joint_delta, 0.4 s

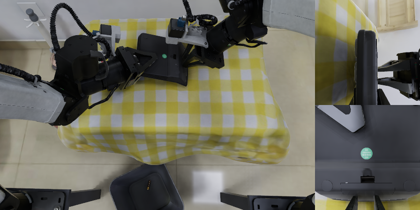R joints 21 118 82 -41 -34 -64, 358 -65 45, -4 59 -80, 100 1 -4, 20. L joints -31 108 35 52 23 -69, 347 26 64, 54 -78 -33, 2 -38 92, 20. Camera 64 -8 544, 33 3 -94, 3 -100 -2

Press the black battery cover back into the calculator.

R489491508463502487501 L501512491463495509480
